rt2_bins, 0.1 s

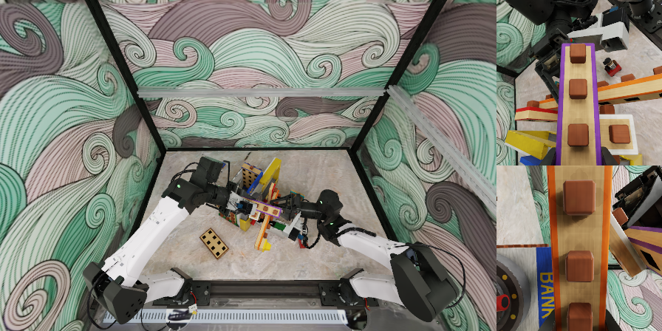R 237 -29 238, 15 99 -1, 3 0 100, 31. L 213 53 297, 9 -82 -56, -77 30 -56, 31. Camera -116 52 876, 65 1 -76, 0 -100 -1

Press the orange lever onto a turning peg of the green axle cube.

0 128 128 128 128 128 128 255 128 128 128 127 128 128 255
